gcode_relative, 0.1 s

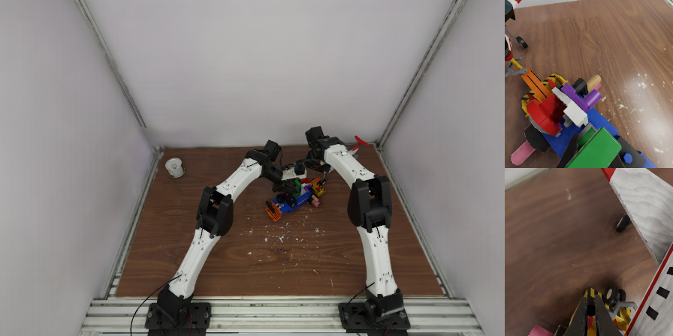R 545 -214 83, 41 -19 -89, -44 -90 -1, 10. L 423 -104 96, -17 -77 -62, -98 22 0, 22. Camera -110 37 879, 64 3 -77, 1 -100 -4

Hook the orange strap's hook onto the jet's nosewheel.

T1 G91 G1 X0.0 Y0.0 Z0.0 A0.0 B0.0 C0.0 S4.7
T2 G91 G1 X0.0 Y0.0 Z0.0 A0.0 B0.0 C0.0 S0.0
